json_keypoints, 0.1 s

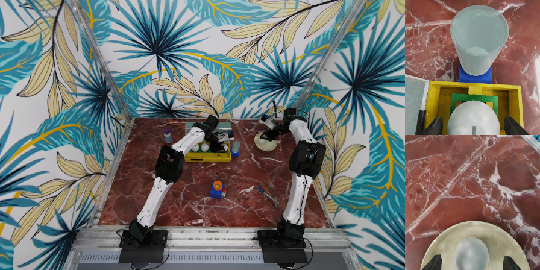R 544 -332 81, 36 45 -81, 76 -65 -2, 58. L 449 -75 76, 4 -64 -77, -100 -6 0, 58. Camera -106 55 889, 62 -1 -78, 0 -100 1
{"right": {"points": [500.4, -386.6, 178.7, 514.3, -307.0, 81.8, 573.9, -357.3, 80.4]}, "left": {"points": [444.3, 1.6, 168.0, 409.5, -77.5, 75.9, 487.5, -72.8, 75.7]}}

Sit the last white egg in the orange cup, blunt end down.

{"right": {"points": [497.1, -385.9, 196.4, 511.6, -306.6, 99.2, 571.7, -357.4, 98.6]}, "left": {"points": [445.1, 1.6, 168.3, 410.8, -77.2, 75.9, 489.2, -72.5, 76.1]}}
